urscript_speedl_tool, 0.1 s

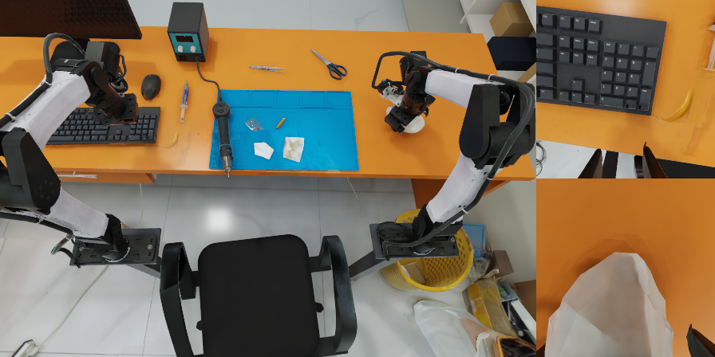R 437 801 576, 27 94 23, 70 -35 62, 91. L -377 715 501, -6 97 25, 99 2 15, 29. Camera 841, 1 91 42, 100 -1 0

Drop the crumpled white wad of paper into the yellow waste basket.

speedl(in_tool([0.000, 0.000, 0.000, 0.00, 0.00, 0.00]), a=5) # right
rq_move(0) # right
speedl(in_tool([-0.006, -0.001, 0.004, 0.00, -0.03, 0.00]), a=5) # left
rq_move(171) # left
